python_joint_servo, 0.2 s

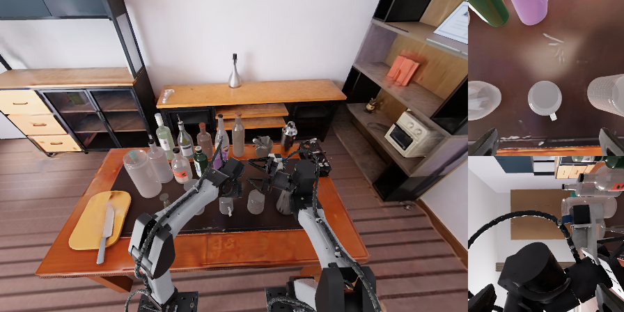R joints -1 72 52 20 -65 90, 333 -80 347, 43 90 0, -1 0 -100, 93. L joints -37 102 91 -54 -16 -32, 368 12 180, 49 -2 -87, -3 -100 1, 92. Camera -102 -6 872, 70 -3 -72, -4 -100 0
right.servo_j([-0.009, 1.251, 0.906, 0.342, -1.137, 1.578])
right.gripper.move(0.093)
left.servo_j([-0.641, 1.780, 1.583, -0.943, -0.281, -0.557])
left.gripper.move(0.092)

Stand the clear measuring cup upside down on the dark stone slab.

left.servo_j([-0.647, 1.753, 1.593, -0.973, -0.293, -0.572])
left.gripper.move(0.093)
